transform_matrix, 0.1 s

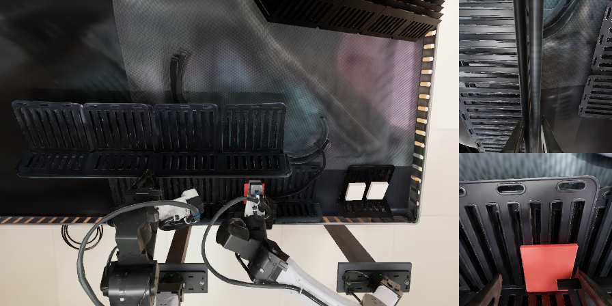R 284 83 79, 44 3 -90, 0 -100 -3, 78. L 397 313 305, 56 0 -83, -83 1 -56, 17. Camera 603 157 1126, -18 -1 -98, 0 -100 1
right matrix: 0.900 -0.003 0.436 0.284 -0.017 -0.999 0.029 0.083 0.435 -0.033 -0.900 0.079; gripper: 0.078
left matrix: -0.003 -0.827 0.563 0.397 -1.000 0.007 0.005 0.313 -0.008 -0.563 -0.826 0.305; gripper: 0.017

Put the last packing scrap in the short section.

right matrix: 0.915 0.010 0.404 0.283 0.005 -1.000 0.015 0.076 0.404 -0.011 -0.914 0.070; gripper: 0.079
left matrix: -0.004 -0.826 0.563 0.397 -1.000 0.007 0.003 0.313 -0.006 -0.563 -0.826 0.305; gripper: 0.000
